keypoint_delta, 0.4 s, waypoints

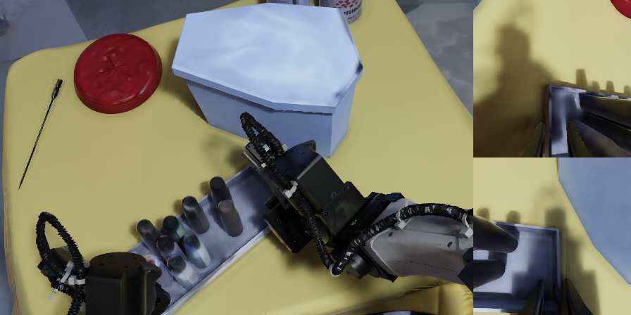R -43 836 321, -43 76 50, 74 -2 67, 24. L -246 816 195, -21 79 58, 68 -31 67, 24. Camera 860, -11 90 41, 99 13 0

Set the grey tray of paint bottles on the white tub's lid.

R492505515491494501497494507 L504517501498498502498499502
